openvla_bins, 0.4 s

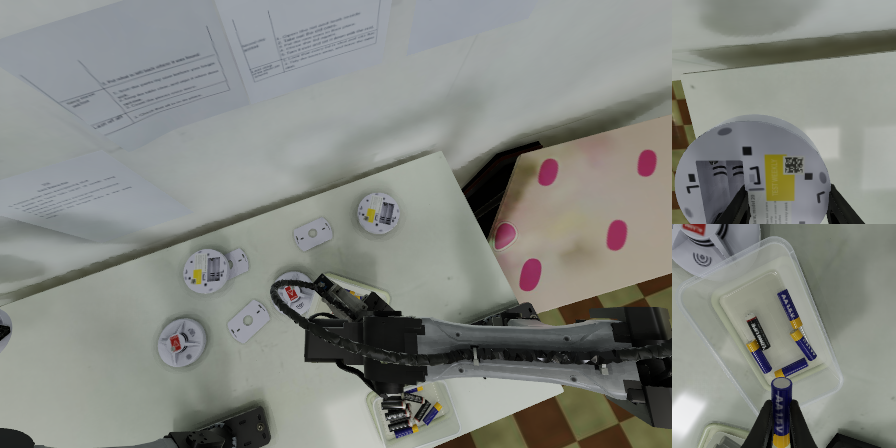R 47 178 600, -5 9 99, 67 -74 11, 13. L -644 206 573, -7 7 100, 97 -24 8, 54. Camera 746, -1 -27 -96

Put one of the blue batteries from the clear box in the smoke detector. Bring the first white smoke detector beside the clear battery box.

128 128 128 128 129 128 0 127 128 127 128 130 131 114
